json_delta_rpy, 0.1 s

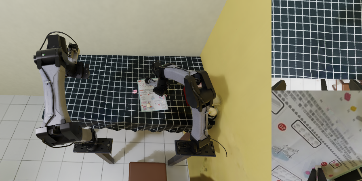R 332 -105 19, -1 -1 -100, 84 -54 0, 4. L 270 326 304, 45 1 -89, -1 -100 -1, 92. Camera -174 30 879, 52 2 -85, 3 -100 -1

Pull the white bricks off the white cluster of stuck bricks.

{"right": {"position": {"x": -0.6, "y": -0.3, "z": 12.9}, "grip": 0.02}, "left": {"position": {"x": 5.6, "y": -6.5, "z": -3.5}, "rotation": {"roll": -1.8, "pitch": 0.8, "yaw": 0.7}, "grip": 0.55}}
